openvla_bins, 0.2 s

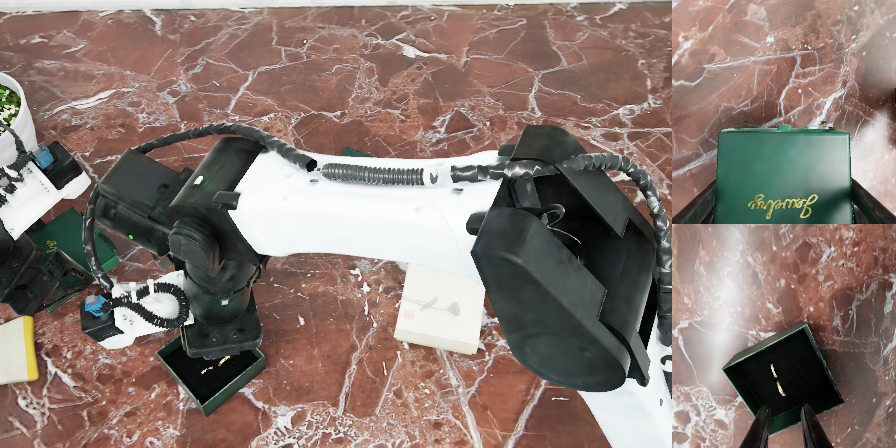R -124 114 713, -20 57 80, -25 -82 52, 24. L -292 33 757, 40 16 90, 69 59 -41, 84. Camera 727, 0 -55 -83

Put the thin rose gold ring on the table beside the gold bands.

123 132 129 128 113 102 66 128 128 128 128 128 128 220
